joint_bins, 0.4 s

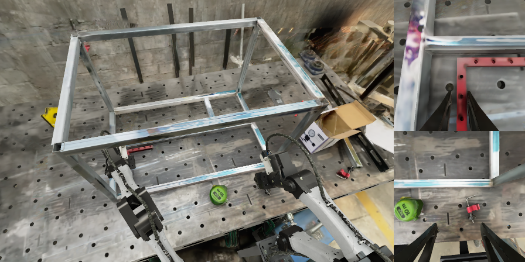R joints 4 63 54 -57 4 8, 252 -205 146, 40 -4 -91, -9 -100 0, 73. L joints 19 138 108 -28 13 20, 567 360 21, 57 -5 -82, -9 -100 0, 28. Camera 58 188 954, 52 -20 -83, -31 -95 3

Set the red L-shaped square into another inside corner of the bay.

128 128 128 128 128 128 202 125 120 142 108 119 130 77
